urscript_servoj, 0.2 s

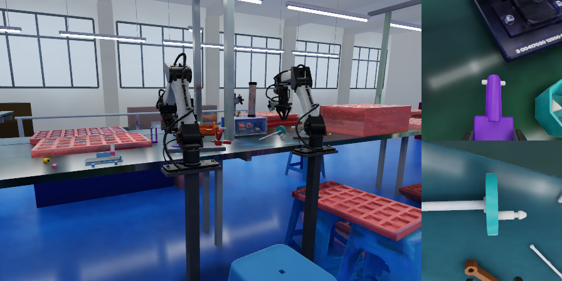R joints -20 131 125 -79 7 -36, 431 -487 121, 4 -15 -99, 28 -95 15, 27. L joints -5 121 75 5 20 9, 539 207 66, 68 -40 -62, -44 -89 10, 27. Camera -882 649 288, 89 -42 -18, -43 -90 0
servoj([-0.3411, 2.2895, 2.1893, -1.3824, 0.1254, -0.6361]) # right
rq_move(181) # right
servoj([-0.0854, 2.1125, 1.3154, 0.0800, 0.3499, 0.1610]) # left
rq_move(181) # left

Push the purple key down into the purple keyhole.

rq_move(183) # right
servoj([-0.0547, 1.9911, 1.4219, -0.2911, 0.3923, 0.0173]) # left
rq_move(255) # left
